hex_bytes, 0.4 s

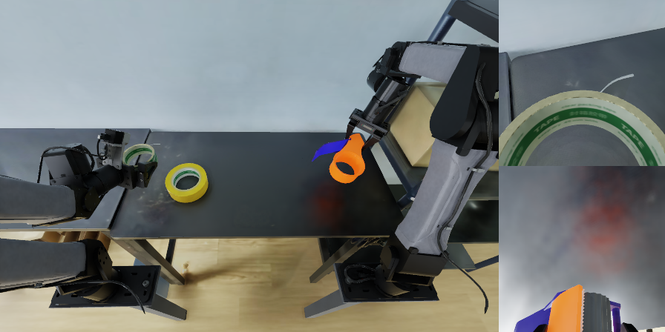R 314 457 446, -25 95 -19, 81 10 -57, 45. L -303 485 398, 29 44 85, 95 -3 -32, 88. Camera 551, 1 78 62, 100 -2 0

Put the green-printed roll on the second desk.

800800800800800800FFF77760671881F8007E47C8
